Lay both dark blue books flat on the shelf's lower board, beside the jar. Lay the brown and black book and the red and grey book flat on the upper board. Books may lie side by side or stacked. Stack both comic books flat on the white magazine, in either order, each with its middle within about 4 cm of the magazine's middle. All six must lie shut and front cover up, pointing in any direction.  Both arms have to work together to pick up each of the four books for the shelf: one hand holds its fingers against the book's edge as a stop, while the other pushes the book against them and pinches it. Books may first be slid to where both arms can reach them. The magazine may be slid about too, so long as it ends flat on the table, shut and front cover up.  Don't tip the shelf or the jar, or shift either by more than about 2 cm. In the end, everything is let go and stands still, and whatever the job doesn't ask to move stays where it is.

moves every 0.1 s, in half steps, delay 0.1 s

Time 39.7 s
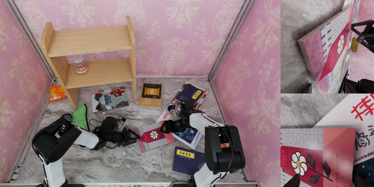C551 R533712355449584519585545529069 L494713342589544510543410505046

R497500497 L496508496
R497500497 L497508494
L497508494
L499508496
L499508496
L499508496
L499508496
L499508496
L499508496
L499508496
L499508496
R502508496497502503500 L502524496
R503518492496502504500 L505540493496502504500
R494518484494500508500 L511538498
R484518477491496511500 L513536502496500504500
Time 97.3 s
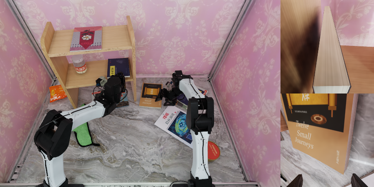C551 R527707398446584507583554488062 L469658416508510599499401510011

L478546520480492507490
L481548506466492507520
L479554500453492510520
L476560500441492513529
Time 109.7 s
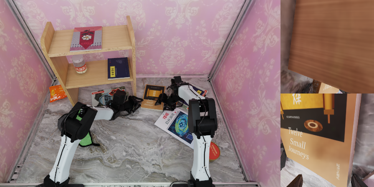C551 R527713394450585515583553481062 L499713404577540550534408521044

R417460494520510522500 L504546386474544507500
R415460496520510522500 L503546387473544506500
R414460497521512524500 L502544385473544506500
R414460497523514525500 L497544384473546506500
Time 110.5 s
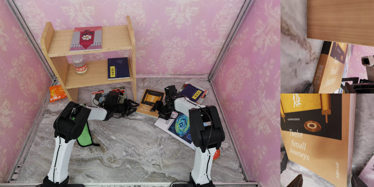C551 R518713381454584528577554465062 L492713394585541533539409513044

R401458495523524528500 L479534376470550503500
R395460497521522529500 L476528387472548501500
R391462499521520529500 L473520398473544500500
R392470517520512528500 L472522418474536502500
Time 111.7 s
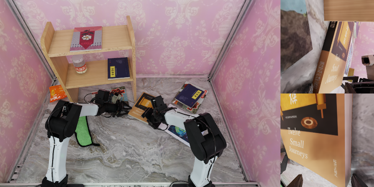C551 R505713372457583535568556453062 L482714389588544517543410507044

R526502463493500501500 L461510490487502506500
R523508466493500501500 L467510487486502505500
R517490480 L469482498493500504500
R506468492 L474456510500498503500
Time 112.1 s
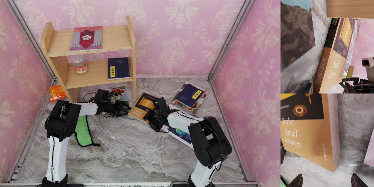C551 R507712367456584533568555451062 L481714388589544514543410509044

R502470496 L478456512
R500476503 L481458512504496502500
R500488506 L482460510507498502500
R500498506 L484460509508498500500
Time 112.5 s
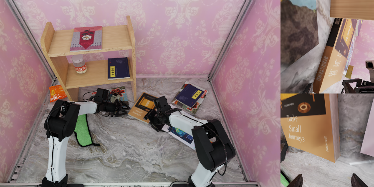C551 R508709365456584532568554450062 L479713388588546512544411512044

R498496507 L484458512508498500500
R498494510 L485458513510498499500
R498496510 L487462512510498499500
R500496508 L492476510508498500500
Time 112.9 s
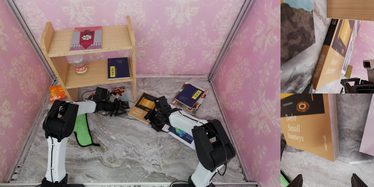C551 R508708366456584532568554451062 L478709389588545514544411510044

R500500506 L497492503
L500504500
L500504500
L500504500
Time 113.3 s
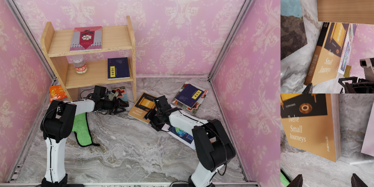C551 R508708366456584532568555451062 L477708389588545515544411509044

hold
hold
R502504514496484498500 L514482504500486508500
R504508526494468497500 L526462508501474516500
R510496544500458497500 L535434509502462517500
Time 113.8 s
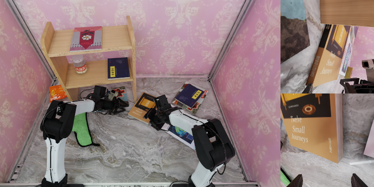C551 R508707368455583532569555453062 L477708390586548517546412511044

R516486545503454497500 L546410507506458513500
R515482532504458499500 L538416509507458507500
R515476535508458500500 L527448506500454506500
R517478533508458500500 L520480501493450507500
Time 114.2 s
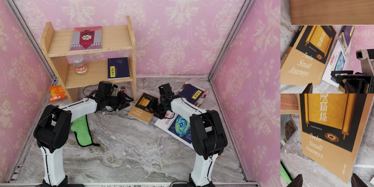C551 R511701382449581529576558472062 L486691390579551535550414512044

R514486528506462500500 L513498496490454507500
R515486532511462501500 L517510495491450502507
R514484533513458502500 L517520498492444500507
R509494519508466503500 L508524503493454498500
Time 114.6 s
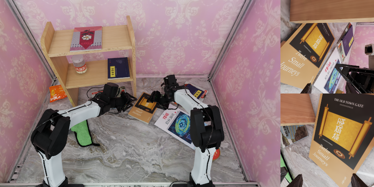C551 R514696391444578528579560489062 L489691388569555546550417524049

R507494523511466503500 L512520505499452493500
R505498520514462504500 L517512507506450486500
R500496533521458505500 L520510501511446479505
R498498534527458506500 L524502494514448471505
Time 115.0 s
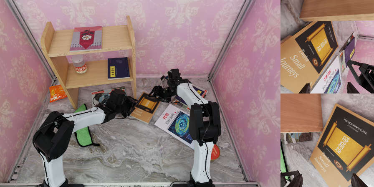C551 R516692399439574528578561508062 L493695386559556558544417534051

R494500527527458506500 L517496492517450465505
R489498524527456506500 L509496492517450463500
R488500519525460507500 L496520487511456471500
R489502512522464507500 L488544481505466479500
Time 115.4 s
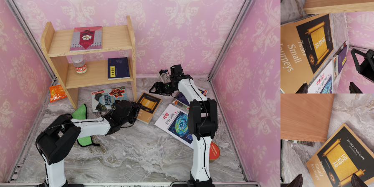C551 R517690407433568529574559534062 L497696381552546573528411536057

R491506505518468505500 L480570475499472487500
R492508500510476505500 L480566483496480493500
R491508502512476505505 L481580482490488504500
R491510505514474506505 L480586481484494512500
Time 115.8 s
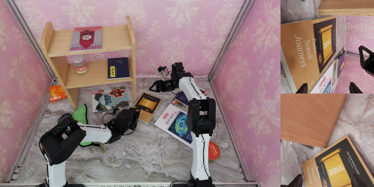C551 R516688411428564528567554551062 L495702377546543578520410538057

R493510507514476506500 L481590479484498515500
R495514510518472508500 L489552488488498508500
R494516508522468507500 L499512499496498501500
R493516504517474507500 L501498501
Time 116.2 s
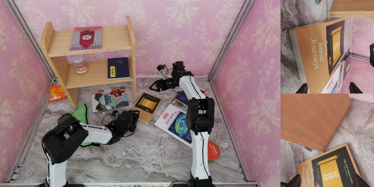C551 R516688414424559528560547564066 L493706376544546577523411541057

R491526502517472507500 L503496503
R491536502518470508500 L503498503
R493554501510472508500 L503498500
R496570493498478507500
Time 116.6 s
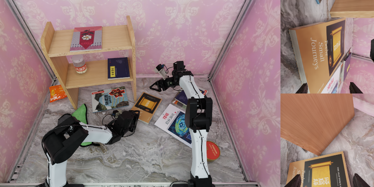C551 R516690418420555526551537578066 L494706376544547577523412541057

R497570484490484507500
R495562480487488506500
R494546481487490506500
R494530484487494506500
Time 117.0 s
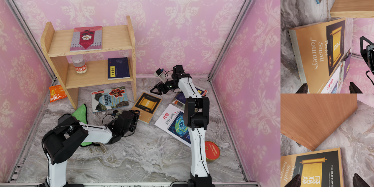C551 R517699418419554520545537581066 L494706376544547577522412541057

R494528484486496505500
R494530478483498505500
R494534478483498505500
R496538477480500505500
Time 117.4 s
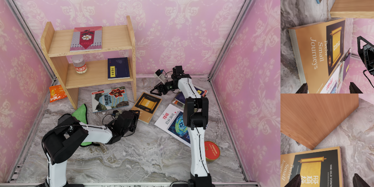C551 R517700418418555519544537581066 L494706376544547577521412542057

R494544476479500503500
R496548474476500503500
R496546474477500504500
R494544476479500503500
R494536476480500505500
R496534477481500503500
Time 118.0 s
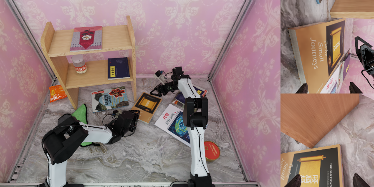C551 R517702418419555518544539581066 L494706376544547577521412541057

R496534477481500503500
R494532478481500503500
R495528480483500505500
R495520486487500504500
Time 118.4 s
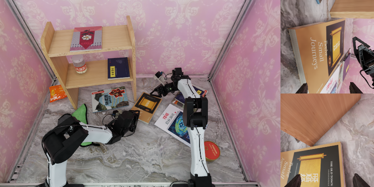C551 R517705416418555516544542579066 L494706376544547577521412541057

R495508488491500502500
R496498496
R496494498
R497494500
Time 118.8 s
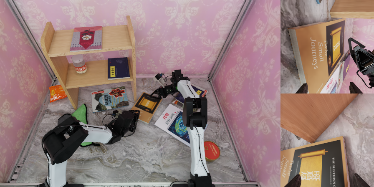C551 R517707415418555514544546577066 L494706376544547577521412541057

R499494501
R499496501
R499496501
R500496503
R501496501
R501496501
R501496501
R501512504504500499500 L504518499500502497500
R501528507509500498500 L510534496502504496500
R500536506506500497500 L509548498500504497500
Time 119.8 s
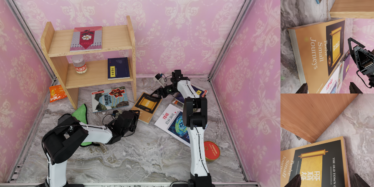C551 R516708415418555514544546577066 L494706377544546577521411541057

R500534503 L504566496496504501500
R500526506503502497500 L500566497494504503500
R501530501 L500558500496504501500
R503524503 L502544511499502499500
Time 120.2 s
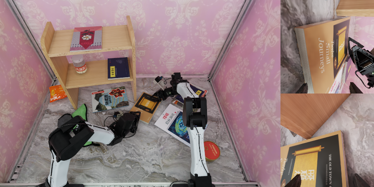C551 R517713414418555514544546577066 L495712377544546577521411541057

R503524503 L503534521502502496500
R503526503500500497500 L505530520
R504532502 L503532519501502499500
R503530500 L501530516
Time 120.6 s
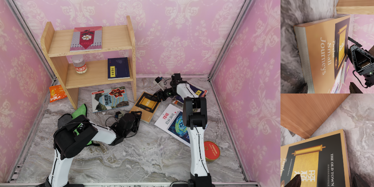C551 R516713415417554515544545578066 L497712379546542578518409538057

R503530497494502497500 L500528518
R494530484487500498500 L499526520500502503500
R486530472482496500500 L500526521501502501500
R481530464479496503500 L500524521
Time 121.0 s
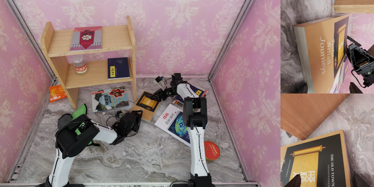C551 R517713416418554518545542579066 L499712380547541578517409537057

R475532458474494504500 L500522524500500500500
R467532446468492507500 L499522523
R459532434461492508500 L497520524
R453526427457490509500 L496522522
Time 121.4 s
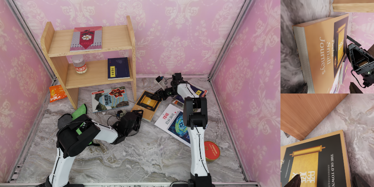C551 R518713417418554519545541579067 L499712381547541578517409537057

R449520420456488510500 L496522522
R448490428466488510500 L495522521
R448462436474488510500 L495522521
R448442442481488509500 L495522521
R447434448494488505500 L495522521
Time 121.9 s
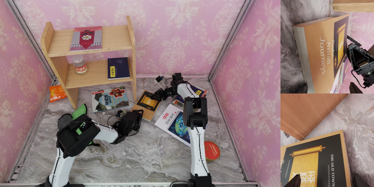C551 R518713417418554519545541579067 L499712381547541578518409537057

R446426452506486500500 L495522521
R443422455513486499500 L493522519
R440422457518484500500 L495522518
R440428449519486497500 L501522504499504499500
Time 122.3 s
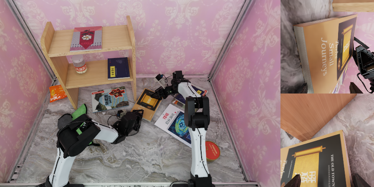C551 R517706416421556524547532582067 L500712381547541578518409537057

R442430442520486495500 L508522490497506497500
R445450433510488499500 L505518485
R448470428496488504500 L501516477500502497500
R453492424487488506500 L497510470
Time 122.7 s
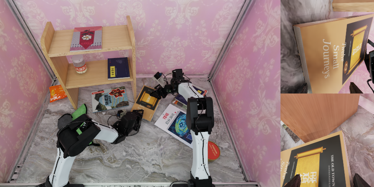C551 R516698414423556531548519586067 L500712381547541578517409537057

R457506417481490506500 L498506462502502496500
R459510410480490507500 L498502453499504496500
R460504404480492507500 L500496452499504493500
R458500403481492509500 L500494452499504493500
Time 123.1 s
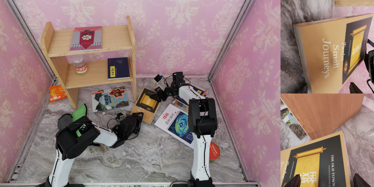C551 R516699407424556532549517585067 L499712375548540578518408536057

R460498402483492508500 L502492452500504492500
R460498402483490508500 L502490452500504492500
R460500402483490508500 L504490451502504490500
R464502400481492509500 L505490449502504490500
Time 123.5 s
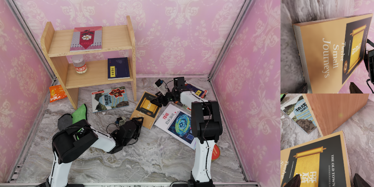C551 R517699400424556534551518584067 L499712368549540577519409536057

R467504398481492509500 L507488448501504489500
R471504397481492509500 L507490448501504489500
R476504395481492509500 L508490447501504489500
R481506396480494510500 L510492445499504490500
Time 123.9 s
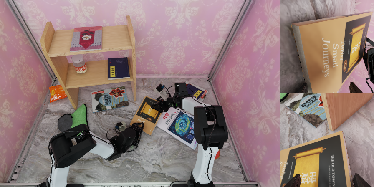C551 R518700391425556535552518583067 L500712358551540576519409535057

R487508396480494510500 L511492444499504490500
R496512391478494509500 L516496443498504491500
R501514388477492510500 L518500443496504493500
R518516392473492511500 L536506459497504497500
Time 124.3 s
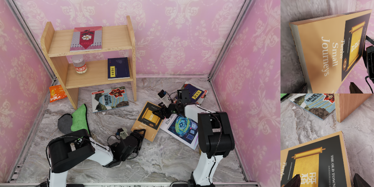C551 R520701381426556537555518582067 L503712348554540574520408535057

R532520395470492514500 L549514477497504500500
R517516412472490514500 L541514495
R517514447472488514500 L543512526500500500500
R510514478474486516500 L540512550
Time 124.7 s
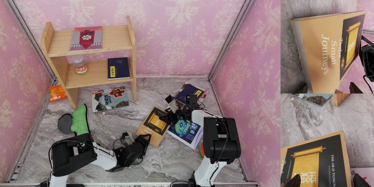C551 R530703375428559538559521578067 L510712342557541572522409535057

R513510494474488518500 L546508566
R513514496474490518500 L540508571501500499500
R500518482469490522500 L525508564
R487522471463488525500 L516508556
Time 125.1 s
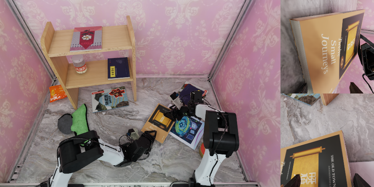C551 R538704382428559537559524577067 L518712349558541571521409535057

R483538467452490533500 L504512540503498503500
R486546464443492535500 L497514530501498504500
R481536458449494533500 L493514525
R484526458461496522500 L485528516498498507500
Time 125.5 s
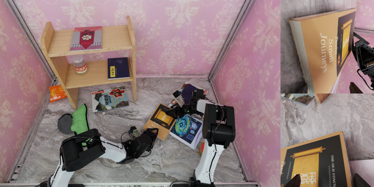C551 R540709386423556530556536575067 L520711351558540571521409535057

R488522460470496514500 L478540509495498512500
R492526464471498510500 L474546504495500515500
R492526467473498509500 L473550500493500517500
R496522471477500504500 L473544500495500515500
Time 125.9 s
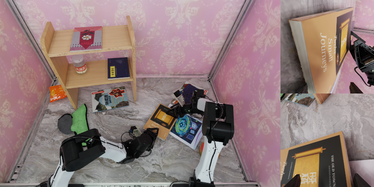C551 R540710386420554528554541574067 L520711351558540571521409535057

R497518476481500503500 L473538500494498514500
R501506489491500502500 L476530500497498511500
R506502497497500500500 L477522502497498508500
R507500502499500499500 L476518500497498508500
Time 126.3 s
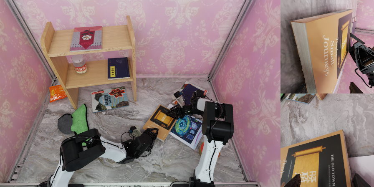C551 R540711384420554526553545572067 L519712351557542571522409535057

R504500502 L477516499497498508500
L477516499497498508500
R504500502 L479516500497498508500
R503500503 L479516500498498507500
R503500503 L480516502498498507500
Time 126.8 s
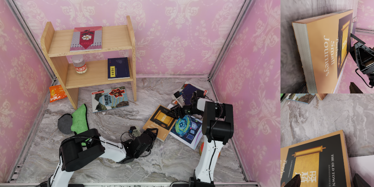C551 R540711384420554525553545572067 L519712351557542570523409536057

R504502502 L483516502498498507500
R504504502 L486516502498498507500
R503504500 L489516502498498507500
R503502503 L489516502498498507500
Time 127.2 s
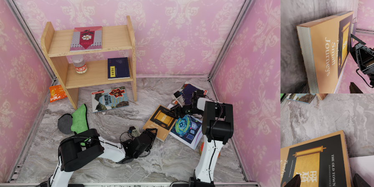C551 R540711384420554525553545572067 L518712351557543571523410536057

L490514501
L490514501
L490514501
L493514501
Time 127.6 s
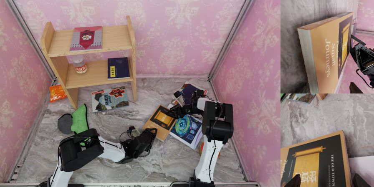C551 R540711385420554525553545572067 L517712351556543571524410536057

L494514500
L494514500
L494514500
L494512500
L494512500
L494512500
L496510498
L497510500
L497508500
L497508500
L497508500
L497508500
L497508500
L497508500
L497508500
L497508500
L497508500
R503510497497502500500 L496526504497500506500
R504518496496502498500 L494546508494500511500
R506516497 L498546513494500511500
R504510499 L502546511494502511500
